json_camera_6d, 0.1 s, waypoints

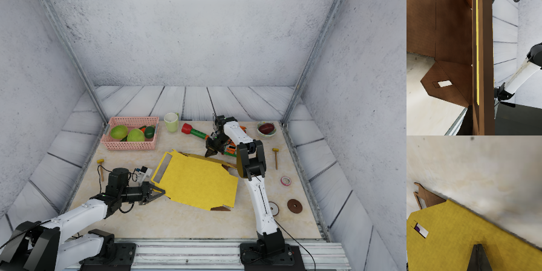R 18 105 1024, -56 66 51, 83 46 32, 0. L -170 238 796, 89 8 44, 41 -56 -72, 2. Camera 875, 1 -66 -75
{"right": {"position": [0.018, 0.105, 1.024], "rotation": [0.017, -0.600, 0.799, 0.828, 0.456, 0.325], "gripper": 0.000}, "left": {"position": [-0.170, 0.238, 0.796], "rotation": [-0.193, -0.825, 0.531, 0.405, -0.560, -0.722], "gripper": 0.002}}

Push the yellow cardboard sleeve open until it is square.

{"right": {"position": [0.010, 0.130, 1.015], "rotation": [-0.040, -0.528, 0.848, 0.821, 0.467, 0.330], "gripper": 0.000}, "left": {"position": [-0.161, 0.214, 0.793], "rotation": [-0.213, -0.842, 0.495, 0.393, -0.538, -0.746], "gripper": 0.000}}
